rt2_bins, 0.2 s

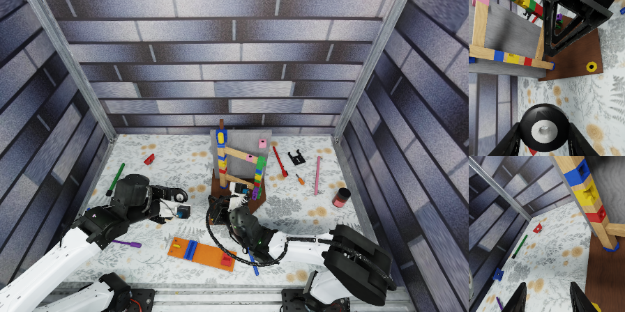R 274 7 175, 81 55 -20, 34 -72 -60, 46. L 250 124 224, 60 -53 -60, -68 6 -73, 47. Camera -122 -53 875, 64 0 -77, 0 -100 0

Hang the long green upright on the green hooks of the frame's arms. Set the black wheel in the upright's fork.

0 111 135 130 141 115 159 128 128 126 127 130 127 126 243
